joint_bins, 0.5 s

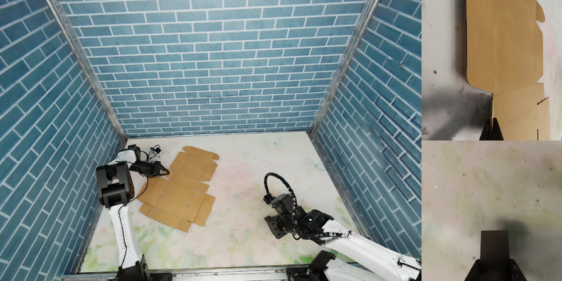R joints 36 55 27 -37 4 8, 183 -190 53, 38 19 -90, 44 -90 0, 28. L joints 13 138 105 -58 51 28, 466 278 28, 14 -76 -63, -27 -65 71, 2. Camera -115 43 857, 69 0 -72, -3 -100 -3

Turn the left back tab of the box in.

134 185 160 151 132 137 49 105 105 86 198 119 60 0
